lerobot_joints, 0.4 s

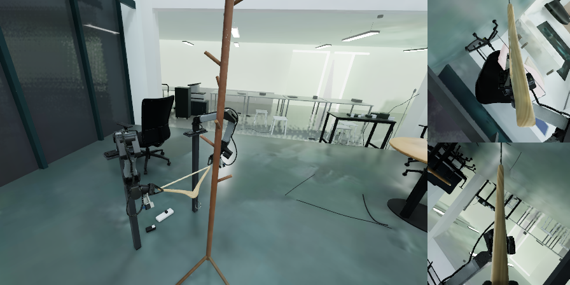R joints -12 165 49 41 -68 64, 281 -212 684, 29 88 -36, -79 1 -61, 12. L joints 22 162 59 -13 67 -20, 256 244 702, 19 -92 -35, 77 -8 64, 42. Camera 1148 -680 1417, -63 67 -38, 71 70 5
{"right_j1.pos": -12.3, "right_j2.pos": 165.3, "right_j3.pos": 48.8, "right_j4.pos": 41.1, "right_j5.pos": -67.8, "right_j6.pos": 64.2, "right_grip.pos": 13, "left_j1.pos": 21.9, "left_j2.pos": 161.7, "left_j3.pos": 58.5, "left_j4.pos": -12.7, "left_j5.pos": 67.3, "left_j6.pos": -19.7, "left_grip.pos": 45}

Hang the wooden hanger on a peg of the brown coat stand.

{"right_j1.pos": -12.3, "right_j2.pos": 165.3, "right_j3.pos": 48.8, "right_j4.pos": 41.2, "right_j5.pos": -67.7, "right_j6.pos": 64.2, "right_grip.pos": 0, "left_j1.pos": 13.9, "left_j2.pos": 161.0, "left_j3.pos": 51.8, "left_j4.pos": 20.1, "left_j5.pos": 69.7, "left_j6.pos": -45.8, "left_grip.pos": 45}
